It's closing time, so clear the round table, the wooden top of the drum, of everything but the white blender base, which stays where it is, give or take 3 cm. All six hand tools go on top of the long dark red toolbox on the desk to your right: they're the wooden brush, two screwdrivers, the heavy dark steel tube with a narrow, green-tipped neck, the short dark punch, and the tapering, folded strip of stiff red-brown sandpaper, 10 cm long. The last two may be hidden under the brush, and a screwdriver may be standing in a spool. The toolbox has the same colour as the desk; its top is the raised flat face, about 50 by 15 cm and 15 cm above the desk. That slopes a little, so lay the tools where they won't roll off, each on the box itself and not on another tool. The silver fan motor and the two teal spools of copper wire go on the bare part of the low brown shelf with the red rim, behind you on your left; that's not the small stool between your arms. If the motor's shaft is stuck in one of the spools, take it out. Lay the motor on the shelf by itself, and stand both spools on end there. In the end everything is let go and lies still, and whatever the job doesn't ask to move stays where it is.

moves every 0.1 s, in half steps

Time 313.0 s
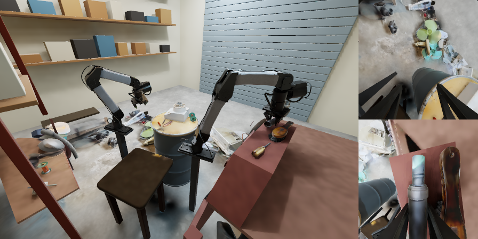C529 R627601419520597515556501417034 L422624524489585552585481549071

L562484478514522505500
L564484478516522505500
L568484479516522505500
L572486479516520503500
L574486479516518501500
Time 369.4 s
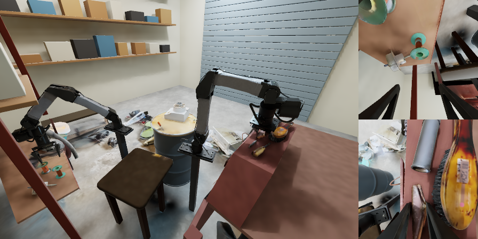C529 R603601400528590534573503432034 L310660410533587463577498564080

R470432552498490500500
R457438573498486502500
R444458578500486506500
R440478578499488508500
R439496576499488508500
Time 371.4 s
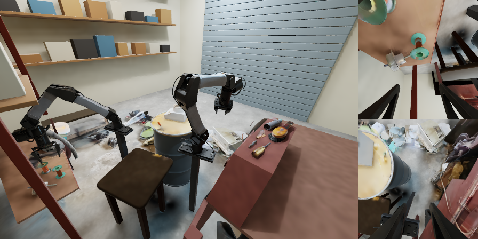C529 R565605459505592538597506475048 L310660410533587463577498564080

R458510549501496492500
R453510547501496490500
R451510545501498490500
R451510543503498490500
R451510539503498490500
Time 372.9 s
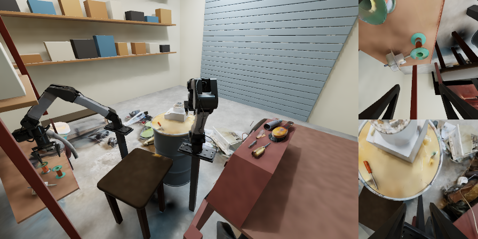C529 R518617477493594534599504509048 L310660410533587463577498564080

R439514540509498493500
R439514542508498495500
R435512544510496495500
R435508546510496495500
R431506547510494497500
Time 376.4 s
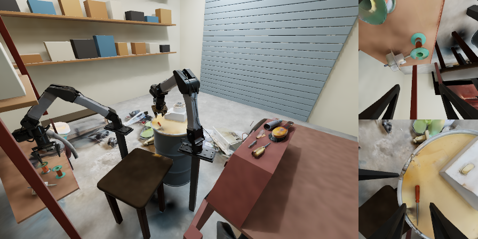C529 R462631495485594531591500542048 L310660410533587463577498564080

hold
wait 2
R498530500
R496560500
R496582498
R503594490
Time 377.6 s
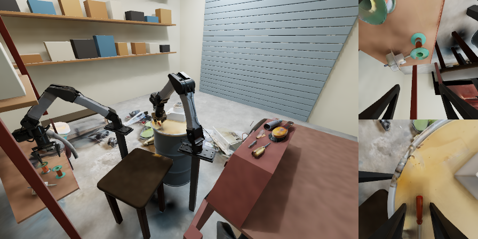C529 R460646497484593532591501542048 L310660410533587463577498564080

R511514489
R513516485
R513516485
R511514487496500498460
R507506492498500498460
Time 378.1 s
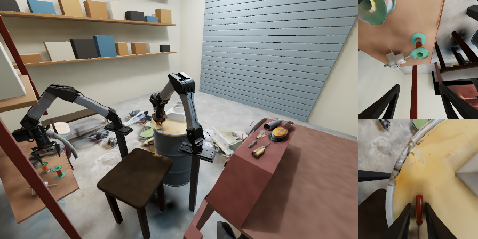C529 R461647496484593532591501542029 L310660410533587463577498564080

R506504494500500498470
R506504494498500498486
R506504494498502498487
R506504494498502498487
R506484494
R506464494
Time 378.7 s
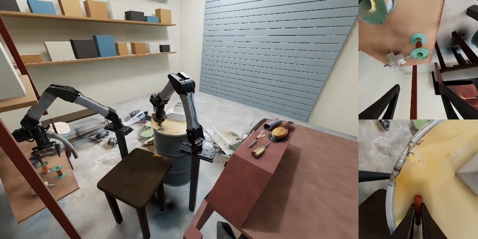C529 R461647496484593532591501542014 L310660410533587463577498564080

R506428494
R504392496
R498396504
R491414511506500504490
R496448506
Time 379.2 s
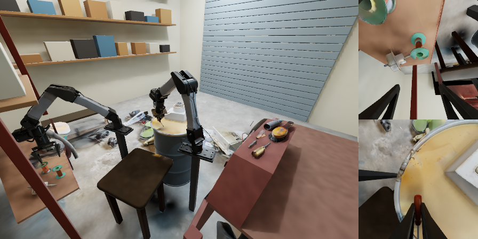C529 R461638495485594531591501541014 L310660410533587463577498564080

R498466502
R496466506
R491464509506500504490
R489466511506500504490
R491470509506500504490
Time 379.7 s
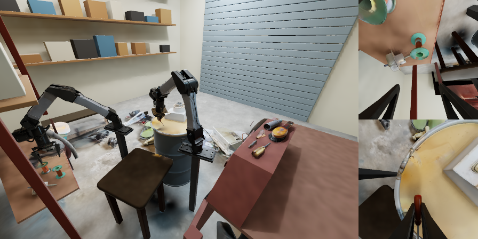C529 R462636495486594530591500541014 L310660410533587463577498564080

R496480506
R498492500
hold
hold
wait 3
R528496494500506500490
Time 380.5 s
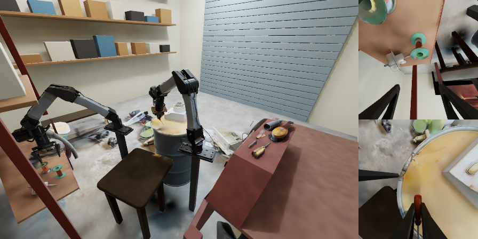C529 R461634495485594532591500541014 L310660410533587463577498564080

R557490486500510500490
R582484478498514500490
R596486477498518498490
R598492477496520498490
R596500471492518495490
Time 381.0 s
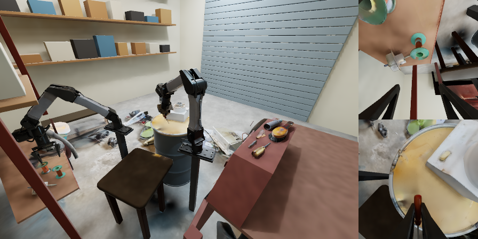C529 R475628492486593535594501533014 L310660410533587463577498564080

R598500469492518495490
R598500469492518495490
R595500467492516495490
R593500464490516495490
R593502462490514495490
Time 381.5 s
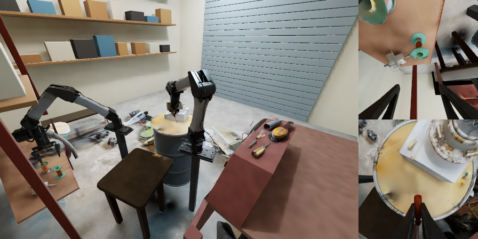C529 R493623488492592537598501519014 L310660410533587463577498564080

R591502462488512495490
R591504460488510497490
R587504458488508497490
R583506456486506499490
R579504455486504499490
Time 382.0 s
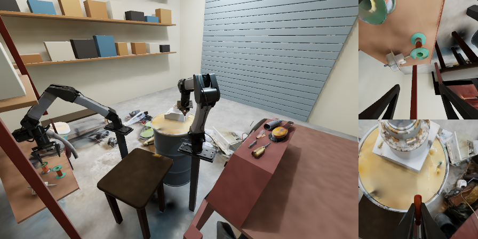C529 R512618484499592538600499504014 L310660410533587463577498564080

R577504457486504501490
R575508455486504501490
R573506455486502503490
R571506455486502503490
R567506459488502505490
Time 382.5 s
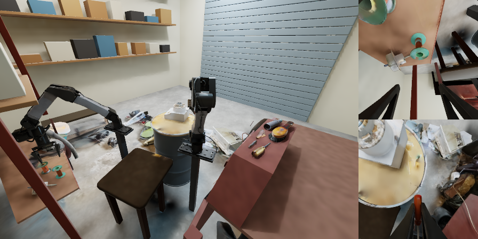C529 R530615479505593535600498491014 L310660410533587463577498564080

R565500462490500505490
R565496466491500507490
R564490470493500508490
R564482472498500506490
R562478474500500506490
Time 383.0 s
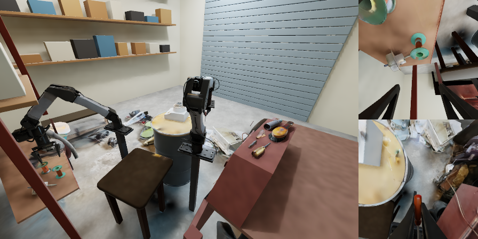C529 R548613471509595531598498479014 L310660410533587463577498564080

R560480472500498506490
R558480468499500508490
R557482464497500508490
R555486464497500510490
R551490459497498510490
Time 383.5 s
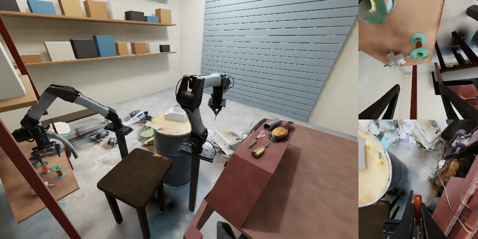C529 R562608464514595530595496469014 L310660410533587463577498564080

R549492455497498512490
R545490453499498510490
R544488451501500510490
R540488447501500510490
R538488447501500512490
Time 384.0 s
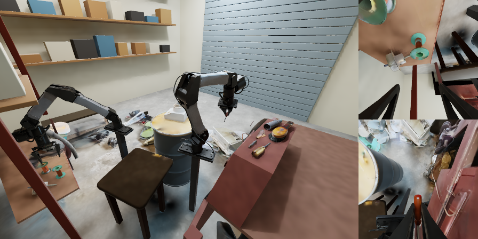C529 R576603450517595526590495457014 L310660410533587463577498564080

R532488444503500512490
R528490442503500512490
R524490442505500510490
R522488439505500510490
R518488437505500510490
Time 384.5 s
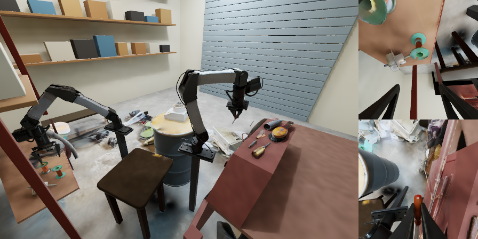C529 R584599434520596522585495447014 L310660410533587463577498564080

R516488437507500511490
R512490437507500511490
R511490435509502511490
R508490436509502511490
R508490436511502511490
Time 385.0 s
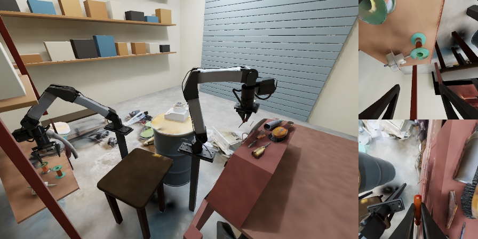C529 R588595417521596518578494438014 L310660410533587463577498564080

R508490436511502509490
R508490438511502509490
R508490436511502509490
R510490437514502507490
R512492437514504507490
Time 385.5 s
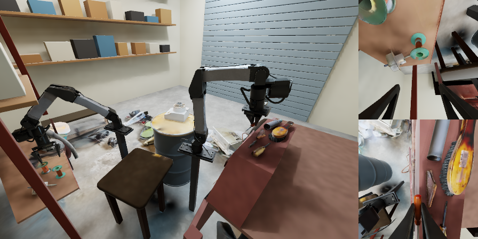C529 R592590399522597514571494430014 L310660410533587463577498564080

R512496437514504507490
R514498437514504505490
R514500437514504503490
R515504433514506501490
R517508433514506501490
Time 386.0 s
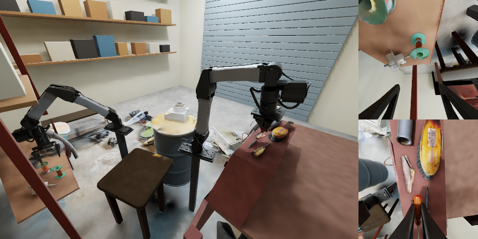C529 R594587382523597510564493423014 L310660410533587463577498564080

R517510433514506501490
R516528439516506503490
R515542451518504505490
R513548463518502505490
R516544467516502503490
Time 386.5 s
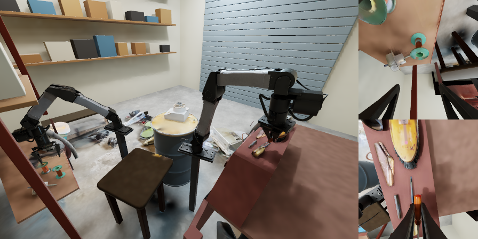C529 R596591369521597511558497418014 L310660410533587463577498564080

R518532477514500501490
R519532483510498497490
R517534489510496497490
R515538491510496497490
R511544493512498499490
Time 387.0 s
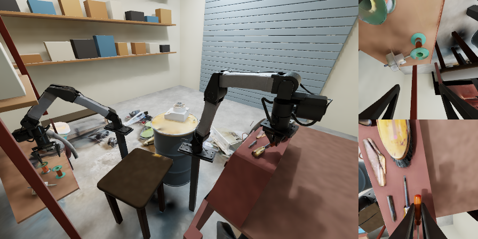C529 R597593366521597510556497417014 L310660410533587463577498564080

R510548495512498499490
R510548495512496499490
R510546495512496499490
R510540495512496499490
R508536497512496499490
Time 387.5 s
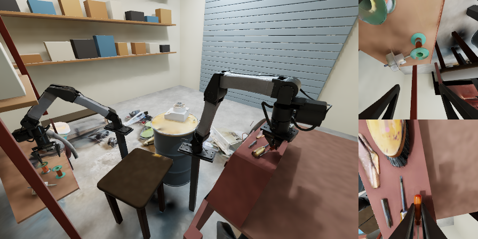C529 R597596365521597510556497417014 L310660410533587463577498564080

R508534501512496499490
R506534502514496501490
R506532502514496501490
R506530502514496501490
R506526502512496499490
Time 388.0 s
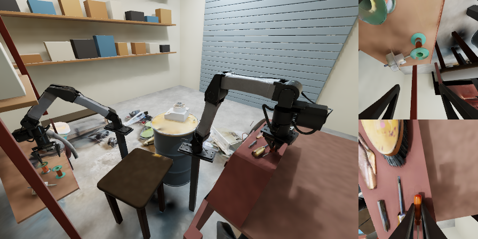C529 R598599365520597513556499417014 L310660410533587463577498564080

R506518504508498499490
R504506504
R504500502
hold
hold
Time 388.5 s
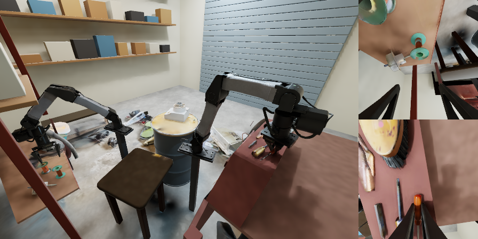C529 R598601365521596516557501418014 L310660410533587463577498564080

hold
hold
R498500500500500502514
R498500500500500502513
R498500500500500502511
hold
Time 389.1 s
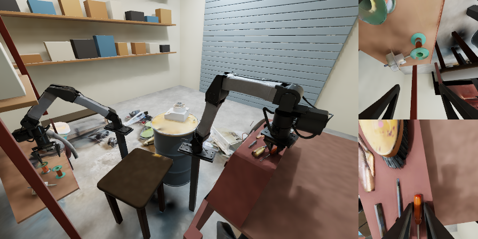C529 R598601365521596516557501418025 L310660410533587463577498564080

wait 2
R500470500496500494500
R500440500491500487500
R500414500487500483500
R496396504485500479500
R491388509486500477500
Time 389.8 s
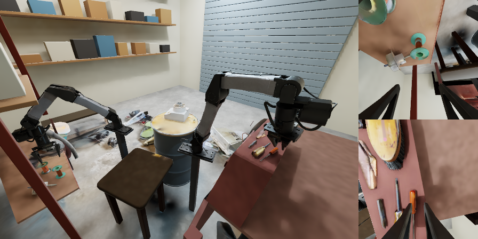C529 R600594363526596511557494418025 L310660410533587463577498564080

R487384513486500477500
R485408515489500481500
R485438517495500488500
R483466519498498494500
R487472515
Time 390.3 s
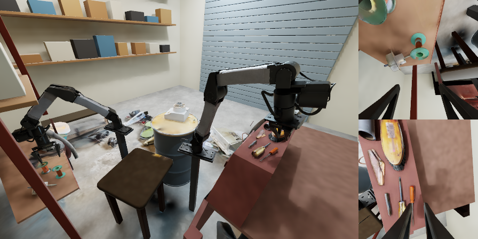C529 R600583363533594506556486418025 L310660410533587463577498564080

R489472511498500494500
R491472511496500494500
R493474510497500492500
R495478508496500494500
R498486504
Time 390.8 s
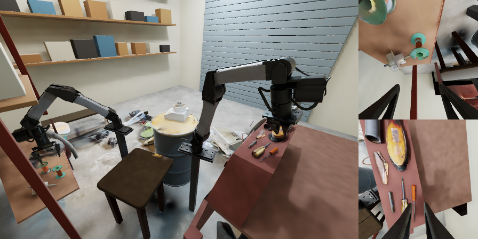C529 R598579365536593505556483419025 L310660410533587463577498564080

hold
R502506498
R502506498
R502506496
R502506496
R502506498
R502506498
R502506498
R502506498
R502506498
R500506498
R502506498
R502506498
R500506498
R500506498
R500506498
R500504498
R500504498
hold
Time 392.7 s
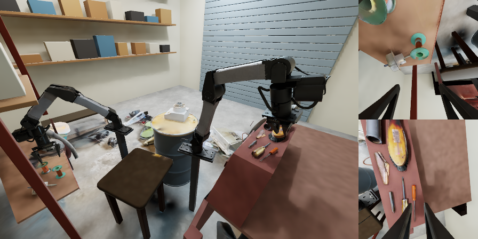C529 R598579365536593505556483419025 L310660410533587463577498564080

hold
hold
hold
hold
hold
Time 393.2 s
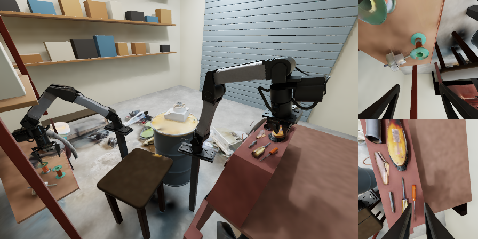C529 R598579365536593505556483419025 L310660410533587463577498564080

hold
hold
hold
hold
hold
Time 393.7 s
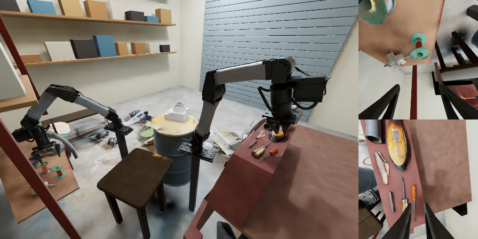C529 R598579365536593505556483419025 L310660410533587463577498564080

done
